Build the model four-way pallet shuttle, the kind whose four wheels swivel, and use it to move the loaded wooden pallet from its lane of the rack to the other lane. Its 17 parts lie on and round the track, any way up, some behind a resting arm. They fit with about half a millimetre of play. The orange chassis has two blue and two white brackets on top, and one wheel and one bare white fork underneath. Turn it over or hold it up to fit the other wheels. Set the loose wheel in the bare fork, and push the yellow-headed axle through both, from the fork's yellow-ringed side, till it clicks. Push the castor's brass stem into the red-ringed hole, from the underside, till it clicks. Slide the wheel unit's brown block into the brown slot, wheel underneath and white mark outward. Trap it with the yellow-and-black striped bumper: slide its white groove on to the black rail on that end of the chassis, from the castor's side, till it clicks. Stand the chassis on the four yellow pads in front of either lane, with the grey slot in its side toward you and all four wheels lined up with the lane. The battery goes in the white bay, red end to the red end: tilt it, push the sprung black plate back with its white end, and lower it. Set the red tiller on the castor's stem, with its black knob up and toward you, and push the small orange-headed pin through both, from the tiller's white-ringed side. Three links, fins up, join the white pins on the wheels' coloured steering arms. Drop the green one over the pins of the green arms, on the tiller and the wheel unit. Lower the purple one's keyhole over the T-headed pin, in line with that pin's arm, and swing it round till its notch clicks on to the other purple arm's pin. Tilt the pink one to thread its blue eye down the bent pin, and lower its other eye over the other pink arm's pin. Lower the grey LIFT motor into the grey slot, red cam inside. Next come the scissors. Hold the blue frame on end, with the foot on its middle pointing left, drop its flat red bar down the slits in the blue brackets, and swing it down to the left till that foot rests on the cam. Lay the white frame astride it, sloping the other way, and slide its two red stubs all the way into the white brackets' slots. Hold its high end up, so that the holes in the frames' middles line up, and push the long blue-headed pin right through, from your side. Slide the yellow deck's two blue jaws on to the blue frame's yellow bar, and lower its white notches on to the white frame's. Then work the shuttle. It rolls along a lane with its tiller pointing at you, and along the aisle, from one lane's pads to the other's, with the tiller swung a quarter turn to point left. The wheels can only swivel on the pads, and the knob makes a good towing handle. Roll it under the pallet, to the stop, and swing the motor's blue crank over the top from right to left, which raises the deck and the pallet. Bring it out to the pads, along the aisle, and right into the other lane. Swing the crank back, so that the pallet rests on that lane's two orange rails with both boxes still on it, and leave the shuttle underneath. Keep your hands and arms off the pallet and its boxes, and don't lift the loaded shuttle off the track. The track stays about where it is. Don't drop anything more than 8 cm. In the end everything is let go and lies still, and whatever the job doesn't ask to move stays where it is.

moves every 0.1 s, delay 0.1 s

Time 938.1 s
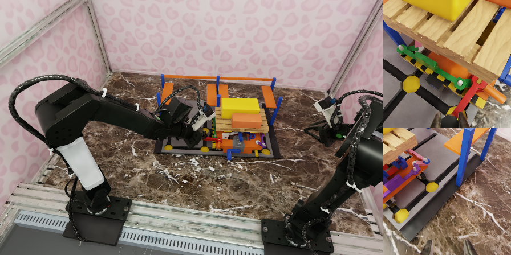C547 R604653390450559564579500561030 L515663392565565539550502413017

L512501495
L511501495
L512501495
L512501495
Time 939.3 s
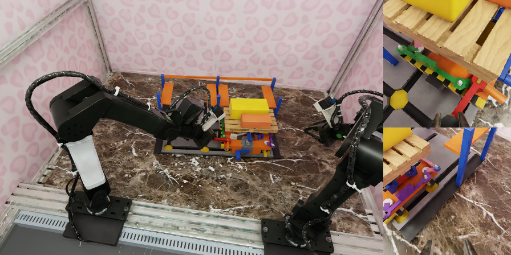C547 R604653390450559564579500561030 L524663392565565539549503413017

L505501495
L504501495
L504501495
L503501495
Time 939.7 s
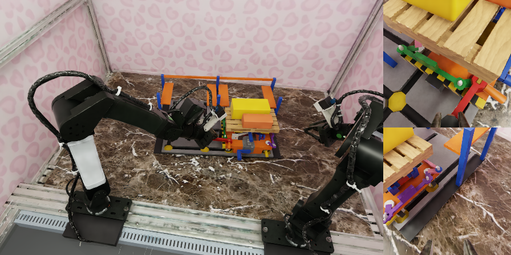C547 R604653390450559564579500561030 L524663392565565539550502413017

L503501496
L502501496
L501501496
L501501496
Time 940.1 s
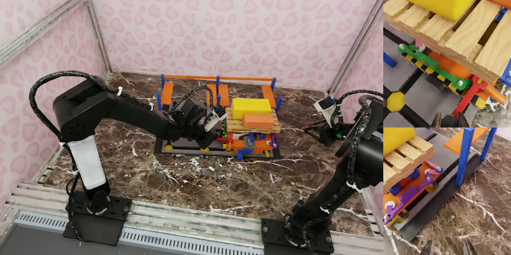C547 R604653390450559564579500561030 L525663392565565540551502414017

L501501497
L501501497
L500501497
L500501498
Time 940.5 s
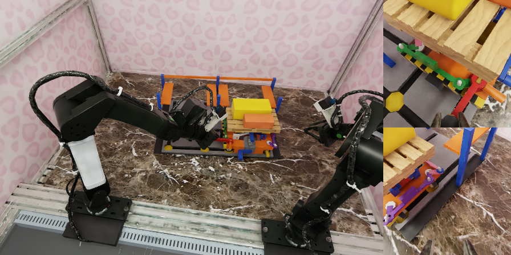C547 R604653390450559564579500561030 L525663391565565540551501414017

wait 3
L499501495
L498500491
L498500489
L497500490
L496500490
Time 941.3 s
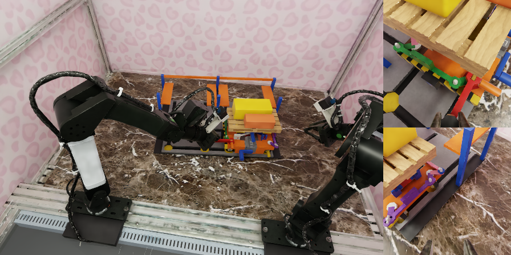C547 R604653390450559564579500561030 L526663390565565539550501414017

L496500488
L496501486
L496501486
L496501489
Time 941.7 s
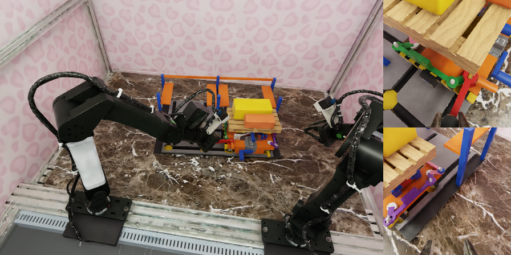C547 R604653390450559564579500561030 L526663388564565540551502414017

L496501491
L496501492
L496501492
L496501492
